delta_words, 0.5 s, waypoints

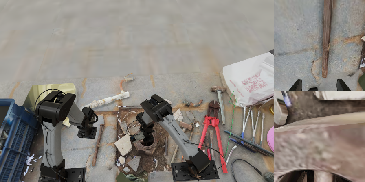R 43 1172 357, -10 96 -25, -34 20 92, 36. L -308 1043 350, 0 100 -1, 100 0 -10, 49. Camera 1201, -1 83 55, 100 1 0

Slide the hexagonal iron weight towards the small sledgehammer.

R left 2 down 1 away 2 tipaway 0 close 8 L tipaway 0 open 1
